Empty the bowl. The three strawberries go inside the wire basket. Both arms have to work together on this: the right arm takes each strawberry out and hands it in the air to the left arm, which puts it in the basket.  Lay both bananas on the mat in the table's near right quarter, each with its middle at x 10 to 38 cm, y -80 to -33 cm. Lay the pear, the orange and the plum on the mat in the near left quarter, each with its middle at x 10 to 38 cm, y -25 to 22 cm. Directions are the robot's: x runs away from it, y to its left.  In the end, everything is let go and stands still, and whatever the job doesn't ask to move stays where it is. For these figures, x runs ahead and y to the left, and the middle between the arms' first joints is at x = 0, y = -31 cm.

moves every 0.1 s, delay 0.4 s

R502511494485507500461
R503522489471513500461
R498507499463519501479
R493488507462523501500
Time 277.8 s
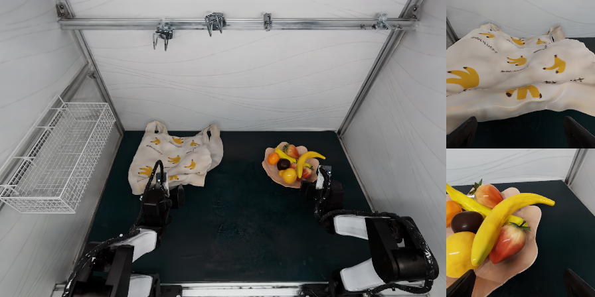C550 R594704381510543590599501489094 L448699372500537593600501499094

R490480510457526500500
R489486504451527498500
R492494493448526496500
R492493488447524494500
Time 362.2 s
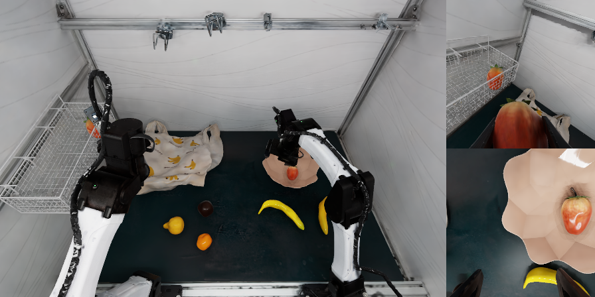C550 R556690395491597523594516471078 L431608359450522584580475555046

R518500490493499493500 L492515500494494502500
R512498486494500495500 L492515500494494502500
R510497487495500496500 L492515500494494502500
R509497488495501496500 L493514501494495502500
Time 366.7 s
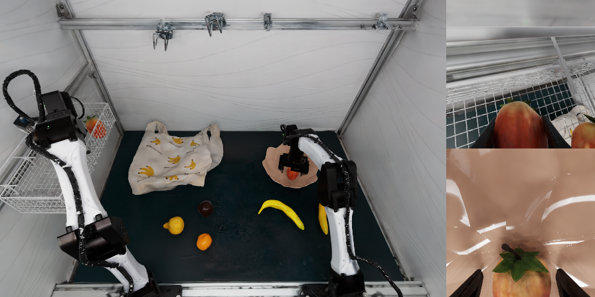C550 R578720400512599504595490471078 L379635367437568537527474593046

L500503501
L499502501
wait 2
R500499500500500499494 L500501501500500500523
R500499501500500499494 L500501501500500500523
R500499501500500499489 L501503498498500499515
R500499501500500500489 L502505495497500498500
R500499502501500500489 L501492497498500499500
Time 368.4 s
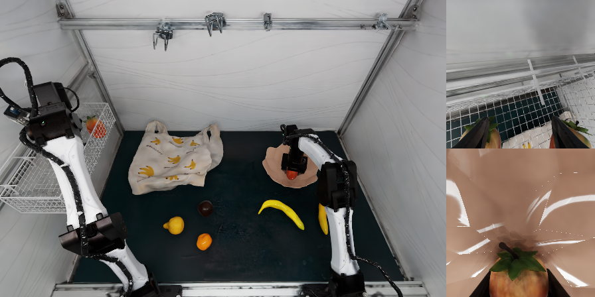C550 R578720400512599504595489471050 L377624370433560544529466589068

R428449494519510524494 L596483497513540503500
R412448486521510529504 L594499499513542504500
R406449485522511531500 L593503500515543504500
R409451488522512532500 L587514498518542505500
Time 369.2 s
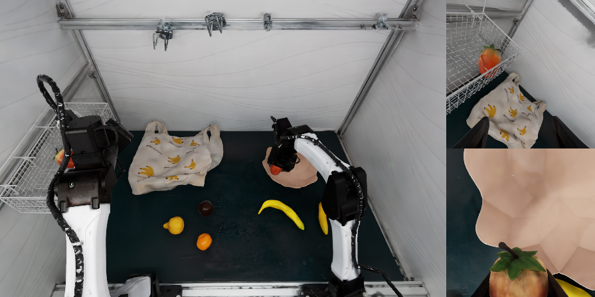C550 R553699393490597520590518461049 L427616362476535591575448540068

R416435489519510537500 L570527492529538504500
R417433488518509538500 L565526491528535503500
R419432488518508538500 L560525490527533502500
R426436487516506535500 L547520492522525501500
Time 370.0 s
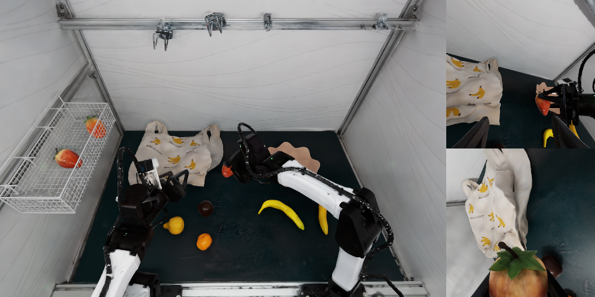C550 R502678377447570547558571460049 L468658357544514589580449469068

R489473503507502510500 L505488498506503500500
R494476506507502508500 L505490498505503500500
R495478506507501507500 L505490498505503500500
R496478505507501507500 L505491498505503501500
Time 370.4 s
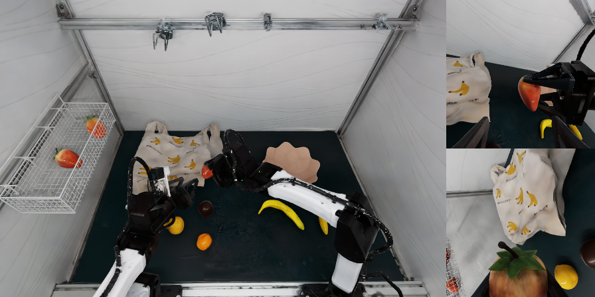C550 R487671371436557551544582464049 L473665357553510584576451458068

R496478505507501506500 L505491498505503501500
R496481504506501506500 L504492499504502500500
R497484502505500504500 L502494499503501500500
R498487500503500503500 L501496500
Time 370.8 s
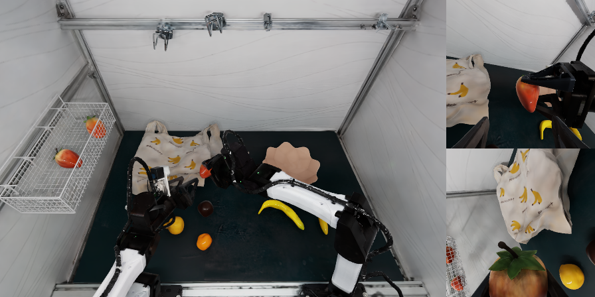C550 R485670371435555553542584465049 L474664357553509584576451457068

R500491499
R500494498
R500496498
R500499498
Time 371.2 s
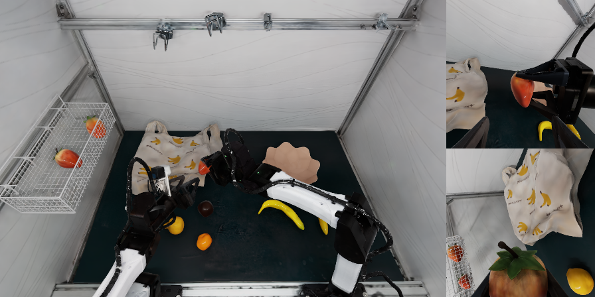C550 R485667373433550556538587468049 L475662356555506583575453454068

hold
hold
hold
hold
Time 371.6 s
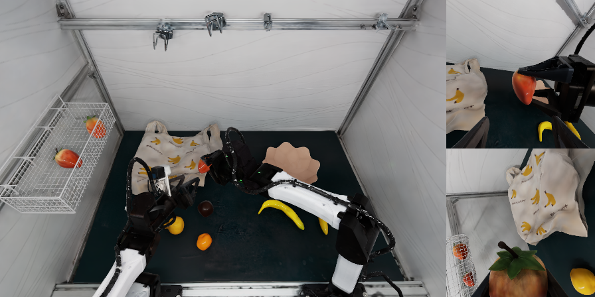C550 R484665373433548556537588469049 L475662356555506583575453454068

L505494506503502499500
L510489513506504498500
L513488518507505498500
L514487521507505497500
L514484521507504497500
L514479521508503497500
L515480521506501497500
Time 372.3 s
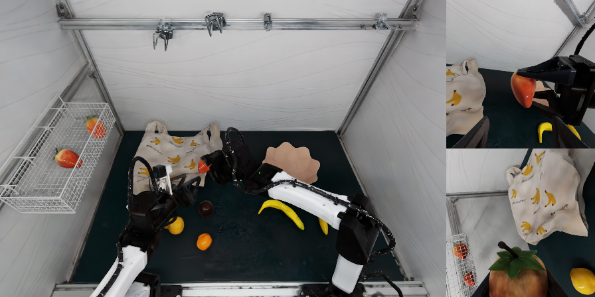C550 R484664373433548556537588469049 L476662357556505583575454452068

L515484521505500497500
L514489520503500498500
L512492520501499498500
L506491514
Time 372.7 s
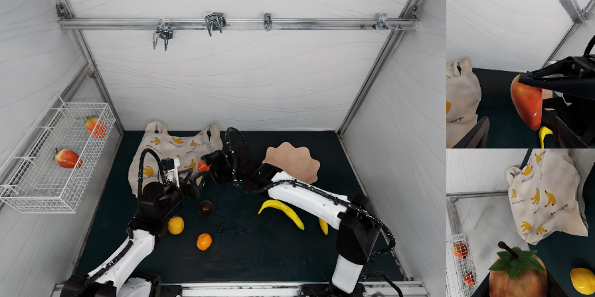C550 R484664373433548556537588469049 L481665366560505580572453449068

L502490508502498498500
L498490505502498498500
L498491504502498498500
L498492504
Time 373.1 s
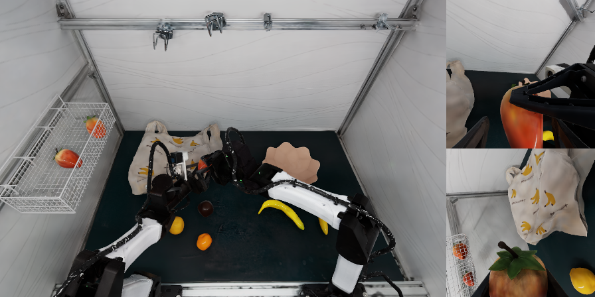C550 R484665373433548556537588469049 L487665371562505578571454447068

L498492504
L499493503
L499495502
L499498501
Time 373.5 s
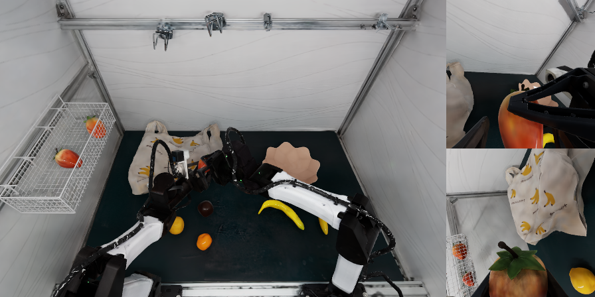C550 R485665373433549556537587469049 L487664372562504578571454446068

hold
hold
L500500501500500500494
L500500501500500500494
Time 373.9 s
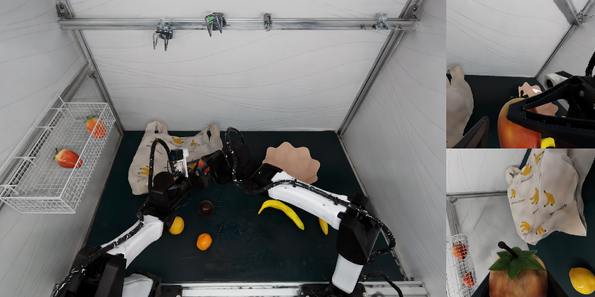C550 R485665373433549556537587469049 L487662372561502579571454447068

L500500501500500500489
L500500500500500500489
L500500500500500500489
L500500500500500500489
L500500500500500500489
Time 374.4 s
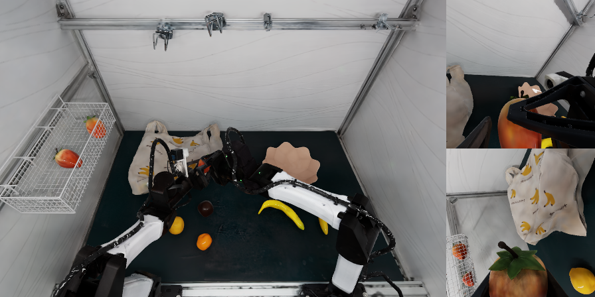C550 R485665373433549556537587469049 L487662373561502579571453447061

L500500500500500500489
L500500500500500500489
L500500500500500500489
L500500500500500500489
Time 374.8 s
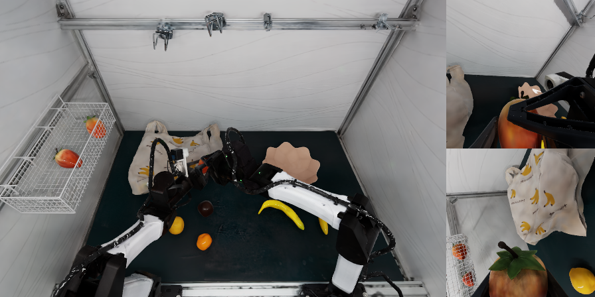C550 R485665373433549556537587469049 L487662373561502579571453447045

L500500500500500500494
R499500499500499500522 L501502499499501500494
R499500498500498500522 L501504498498501501494
R509500501499497499514 L495507490496501502504
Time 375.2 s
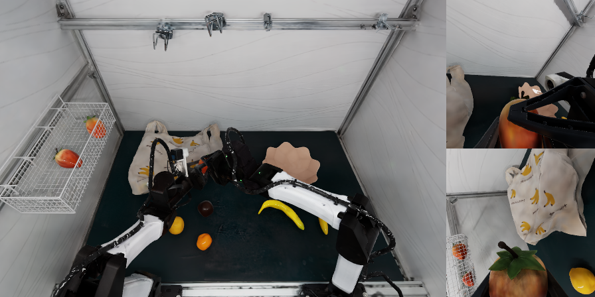C550 R485665373433549556537587469049 L487662373561502579571453447041

R518499505499497499500 L488510483493501502500
R535492514498498498500 L472510471489495504500
R548483523 L457513462486489506500
R547478525499501499500 L441504461484474510500
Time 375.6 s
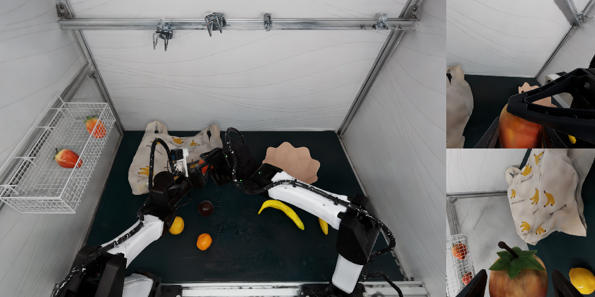C550 R485665373433549556537587469069 L487662373561502579571453447041

R537475520500501500500 L431499465481462514500
R517478510 L427487468480454517500
R503481503502498502500 L424474469481449519500
R499487501502499502500 L424471466482449519500
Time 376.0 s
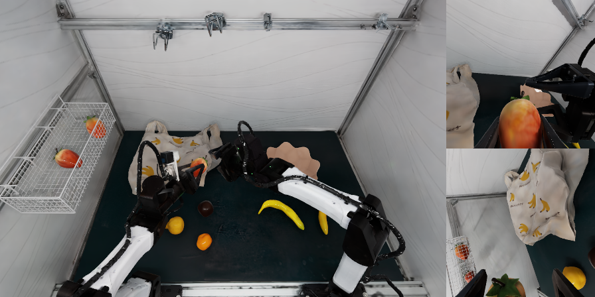C550 R495662377433550555539587468070 L479656365556504583574453453041

R499489502 L421474463481448519500
R500490502 L420475461481449519500
R500490502 L423475462481450518500
R500490502 L432478466482455516500
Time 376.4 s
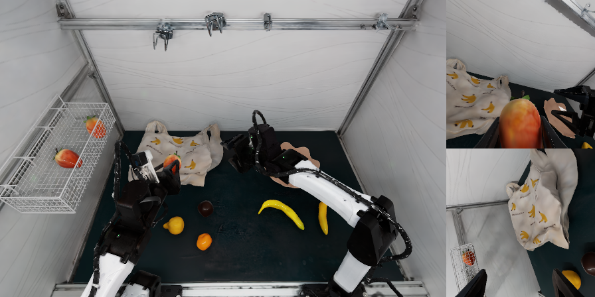C550 R502658381434551556538586467070 L463641356524511597588456483041

R500490502 L439480468483460515500
R500490502 L454486475486470511500
R499490502 L466490482489479508500
R499492502 L478502488490487506500
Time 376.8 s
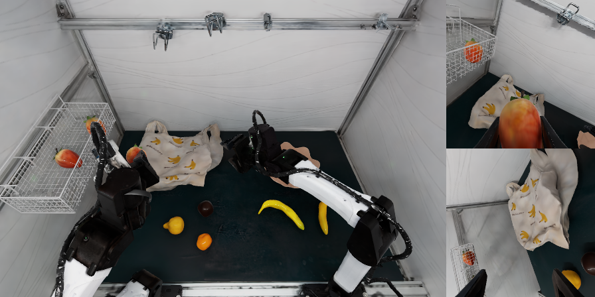C550 R502658381434551556538586467070 L441618345473518594588466532041

R500496501 L486510491491492506500
L492515494491496505500
L494515495492497505500
L495514496492497504500
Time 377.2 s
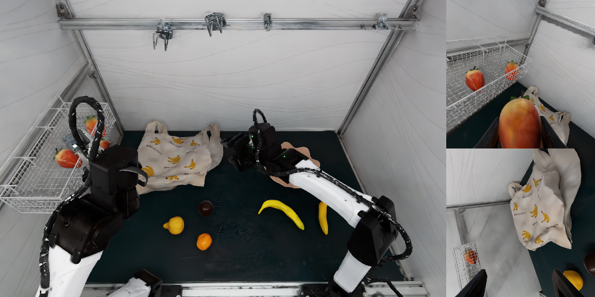C550 R502656381434549556537587468070 L430607340448521583578472556041

L495513496493497504500
L496512497493498504500
L497509499495498503500
L499507500497499502500
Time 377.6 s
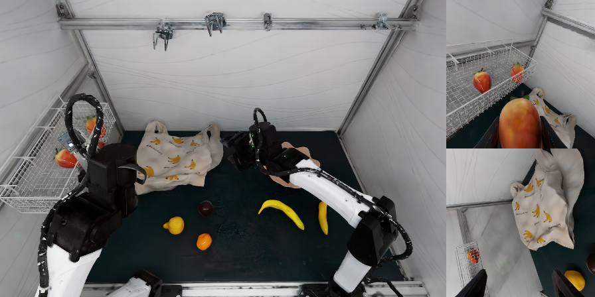C550 R502655381433548556537588469070 L428607339445522581576474559041

L500504500
hold
hold
hold
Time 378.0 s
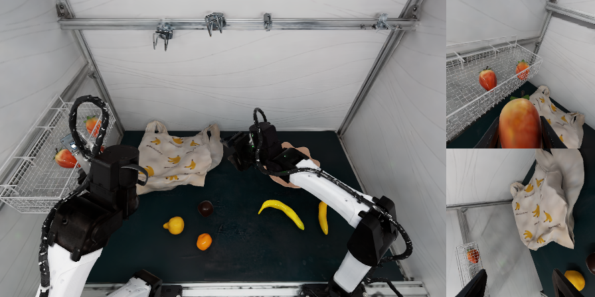C550 R502655381433548556537588469070 L427609338443524578576479562041

hold
L492501505499501495500
L484504510497501490500
L463504512497494485500
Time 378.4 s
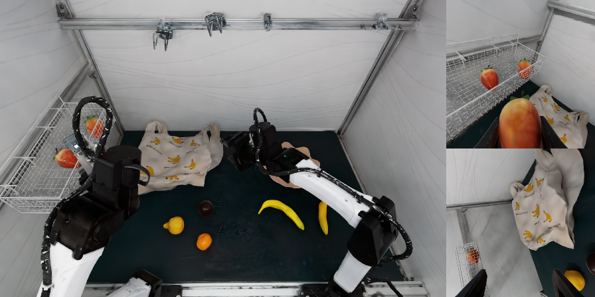C550 R502655381433548556537587469070 L427610338442525577575481563041

L453502515498491483500
L443502513498486482500
L440503512498485483500
L442508509496484482500
L443513505495482482500
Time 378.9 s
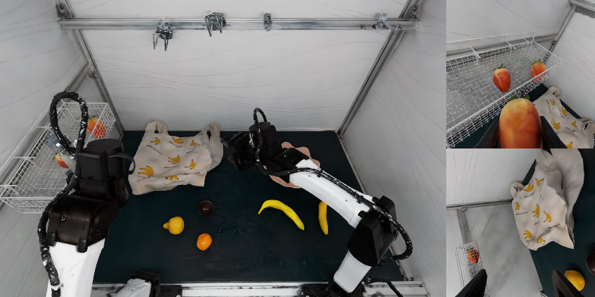C550 R502655381433548556537587469070 L415612338434532568564476573041

L461525502490487479500
L477535498486491477500
L493538501486497478500
L500537503487501481500
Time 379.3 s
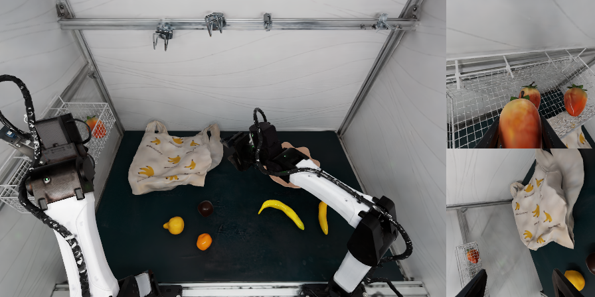C550 R502655381433548556537587469070 L391615341425548545536473589041

L502531505493502487500
L501524506498502493500
L502523502500501496500
L503521499501501497500
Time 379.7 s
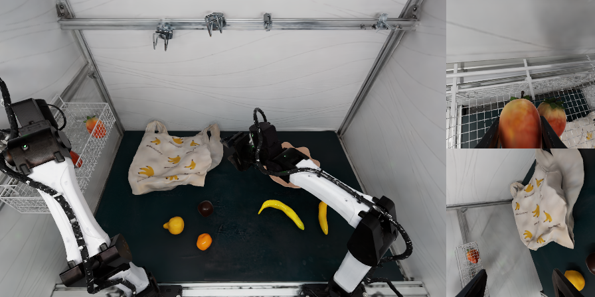C550 R502655381433548556537587469070 L379624342431567527520482596041

L503506499504501500500
L502495500506501501500
L502495501505501500500
L501496502504501500500
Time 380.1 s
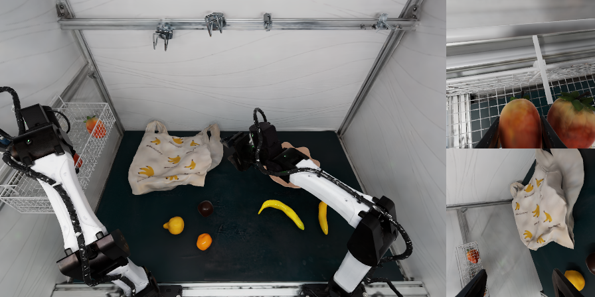C550 R502655381433548556537587469070 L379637343439577519519491598041

L501496502504501500500
L501495502504501500500
L502496502504501500500
L502496501
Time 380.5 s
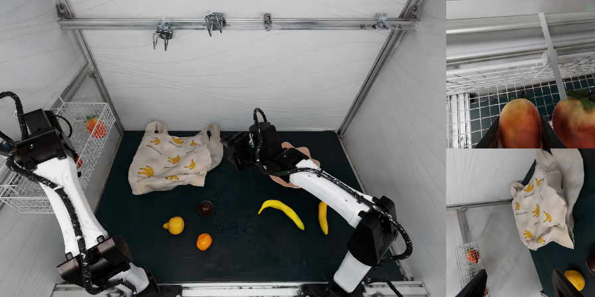C550 R502655381433548556537587469070 L380638342439576520519490598041

L501497501
hold
hold
hold
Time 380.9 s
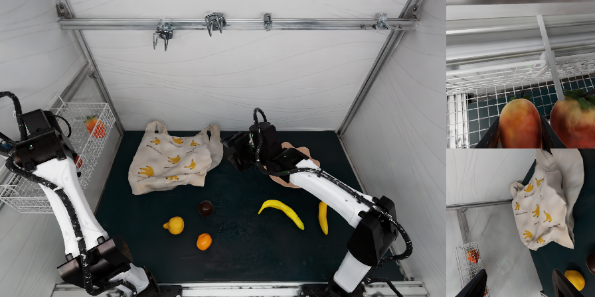C550 R502655381433548556537587469070 L380637342439576522519487597041

hold
L500499499500500500523
L500499499500500500523
L502501498499500500515
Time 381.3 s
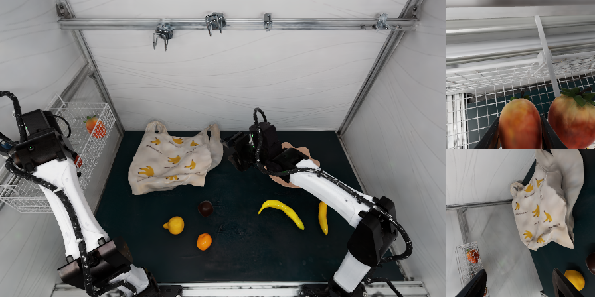C550 R502655381433548556537587469070 L380637342439576523520486597041

L503502496498500499500
L502492497
L501482497498500500500
L496460503506499508500
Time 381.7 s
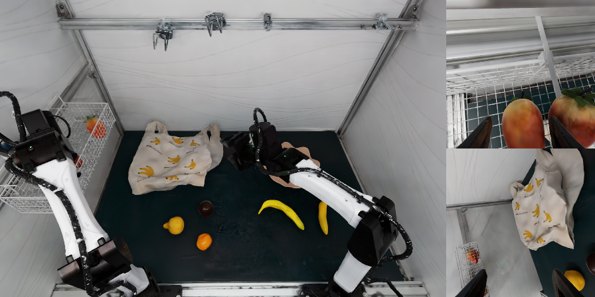C550 R502655381433548556537587469070 L380637342439576523519486597063

L491450508512499515500
L500445504518501522500
L508438501523503529500
L538456491517511528500
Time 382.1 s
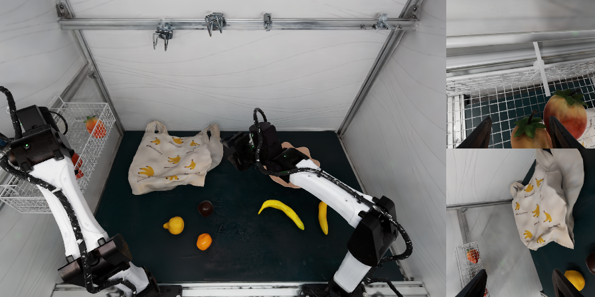C550 R502655381433548556537587469070 L380631342437573526520483596063

L559470483511516525500
L569485480504518523500
L567494481501517521500
L560497487499515520500
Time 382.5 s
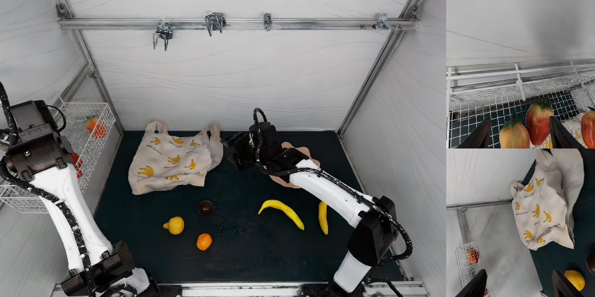C550 R502655381433548556537587469070 L382618343427556538526471592063

L555496490499514519500
L546494496500512515500
L539498502498512511500
L519502501497504508500
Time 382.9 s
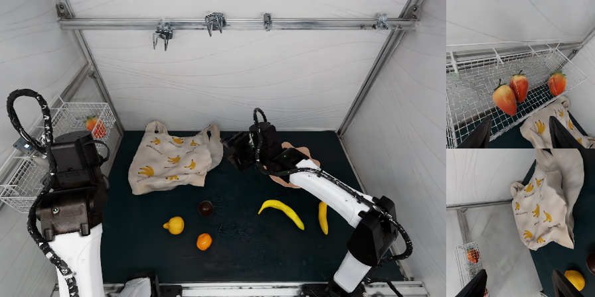C550 R502655381433548556537587469070 L408613336431535563556471578063

L505503500497498506500
L497503499497496504500
L497502500497496504500
L499502501497497504500
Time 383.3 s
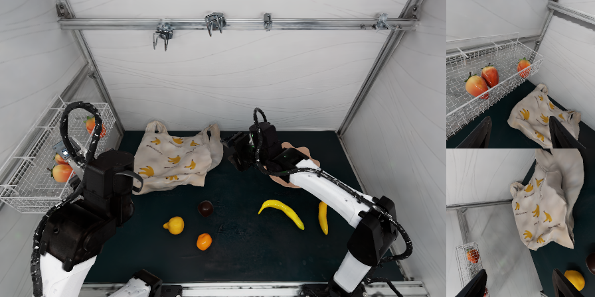C550 R502655381433549556537587469070 L427610335445525580576475560063

L499502501497498504500
L499502501497498503500
hold
hold
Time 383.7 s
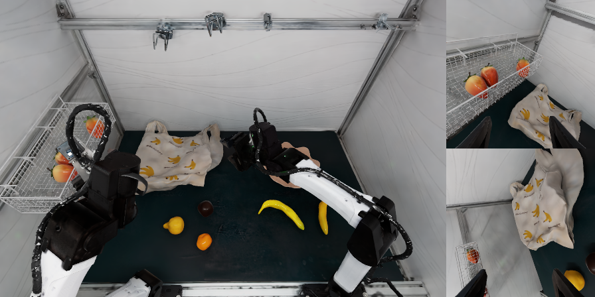C550 R502656381433549556537587469070 L427610335444524579576476561063

hold
hold
hold
hold
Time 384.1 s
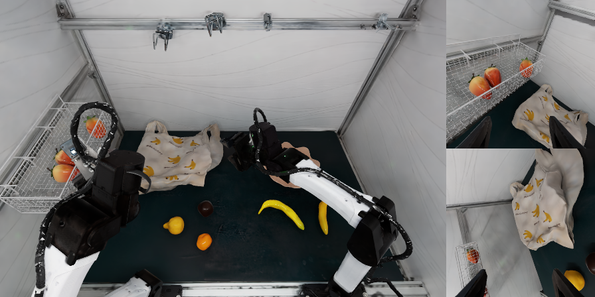C550 R502656381433549556537587469070 L427610335441525577575480563063

hold
hold
hold
hold
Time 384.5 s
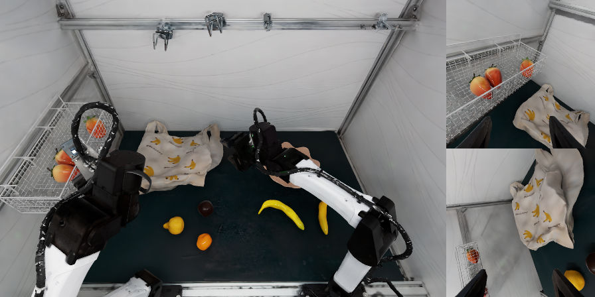C550 R502656381433549556537587469070 L427610335441525577575481563063

hold
hold
hold
hold
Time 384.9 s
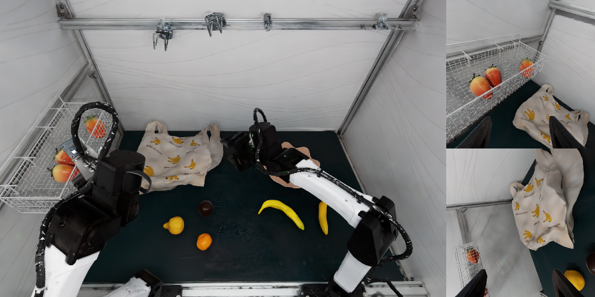C550 R502656381433549556537587469070 L427610335441525577575481563063

hold
hold
hold
hold
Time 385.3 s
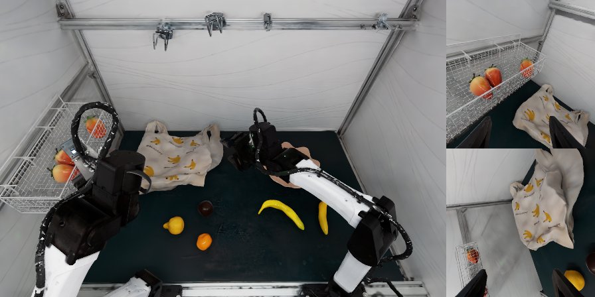C550 R502656381433549556537587469070 L427610335441525577575481563063

done
